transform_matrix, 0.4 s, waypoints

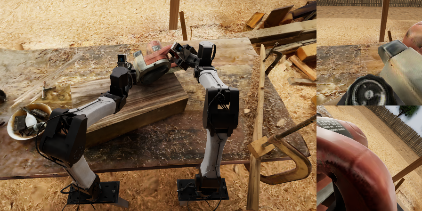R 595 -150 227, 76 62 -22, 62 -58 53, 58. L 510 89 213, 97 -4 -23, -4 -100 -1, 50. Camera -101 -49 826, 54 -1 -84, -3 -100 -1
right matrix: -0.197 0.624 0.756 0.595 0.536 -0.577 0.616 -0.150 0.821 0.527 -0.221 0.227; gripper: 0.058
left matrix: 0.230 -0.040 0.972 0.510 -0.018 -0.999 -0.037 0.089 0.973 -0.009 -0.231 0.213; gripper: 0.050

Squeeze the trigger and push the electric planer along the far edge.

right matrix: -0.200 0.686 0.699 0.583 0.507 -0.538 0.673 -0.108 0.838 0.489 -0.241 0.213; gripper: 0.053
left matrix: 0.250 0.063 0.966 0.508 -0.036 -0.997 0.074 0.134 0.968 -0.053 -0.247 0.205; gripper: 0.039
